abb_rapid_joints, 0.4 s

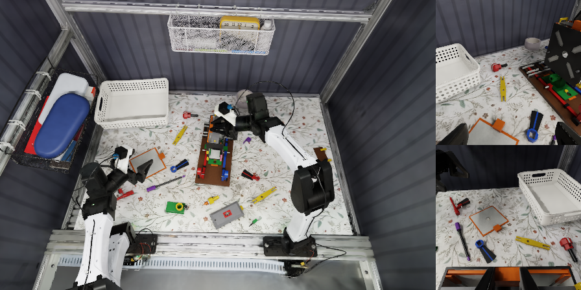R joints 21 106 86 -20 -57 -35, 391 -4 236, 9 93 -35, 99 -10 0, 24. L joints 17 40 23 -6 44 17, 273 261 200, 83 -49 -25, -51 -86 1, 82. Camera -100 -15 981, 48 -1 -88, 2 -100 2
T_ROB_R: MoveAbsJ [20.6,106.0,86.1,-20.0,-56.7,-35.4], vmax, fine, tool0;
T_ROB_R: g_MoveTo 23.7;
T_ROB_L: MoveAbsJ [16.8,39.6,23.2,-6.3,44.5,17.0], vmax, fine, tool0;
T_ROB_L: g_MoveTo 81.9;

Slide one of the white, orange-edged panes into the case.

T_ROB_R: MoveAbsJ [20.4,106.1,86.3,-21.2,-56.6,-36.1], vmax, fine, tool0;
T_ROB_R: g_MoveTo 42.3;
T_ROB_L: g_MoveTo 82.0;
